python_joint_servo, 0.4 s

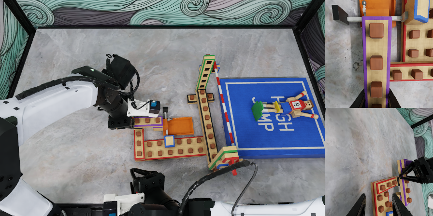R joints 90 92 44 3 35 -27, 101 82 106, 59 58 -57, 72 -4 70, 40. L joints -29 102 67 -48 11 58, 281 107 64, 2 -24 -97, -100 -4 -1, 31. Camera -3 7 717, 45 0 -89, 0 -100 0
right.servo_j([1.570, 1.604, 0.764, 0.059, 0.602, -0.479])
right.gripper.move(0.040)
left.servo_j([-0.498, 1.777, 1.170, -0.834, 0.190, 1.005])
left.gripper.move(0.031)

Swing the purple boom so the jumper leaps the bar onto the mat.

left.servo_j([-0.496, 1.777, 1.170, -0.834, 0.193, 1.006])
left.gripper.move(0.021)
